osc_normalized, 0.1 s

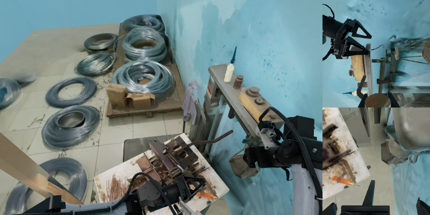R 199 -359 298, 46 1 -89, 0 -100 -1, 92. L 135 -144 264, 26 -97 0, 1 0 -100, 20. Camera -87 -15 865, 71 -1 -71, -5 -100 -3

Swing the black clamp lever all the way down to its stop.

[0.000, 0.000, 0.000, 0.000, 0.000, 0.000, -1.00, 0.008, 0.003, 0.044, -0.043, 0.024, 0.002, 1.00]
